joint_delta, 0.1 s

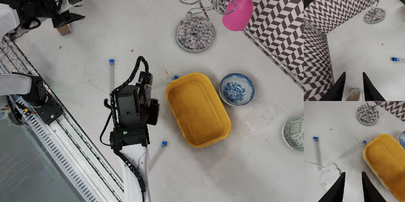R joints 59 96 64 -23 20 14, 269 26 121, 56 28 -78, 58 -80 13, 38. L joints 38 69 41 -25 37 60, 292 406 136, 74 -18 -65, -44 -86 -26, 39. Camera 148 -133 900, 16 19 -97, 76 -65 0

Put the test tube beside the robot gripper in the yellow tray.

R523553585411471512499 L502502513481518508499
